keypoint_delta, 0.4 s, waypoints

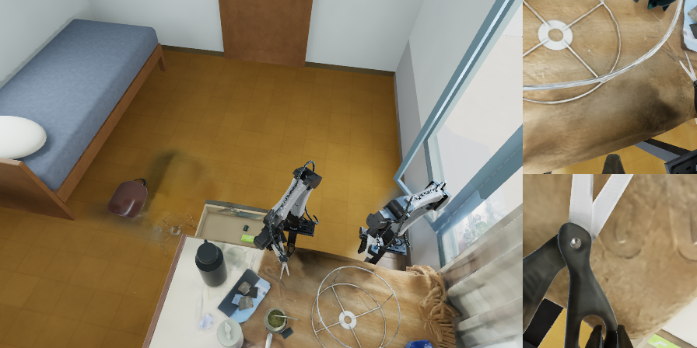R 73 1440 609, 14 98 -11, -94 9 -34, 12. L 414 1269 527, -47 77 -43, -86 -28 43, 0. Camera 1500, 0 81 59, 100 0 0

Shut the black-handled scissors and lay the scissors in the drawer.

R495490520471502480491497494 L463526518481481493480486495
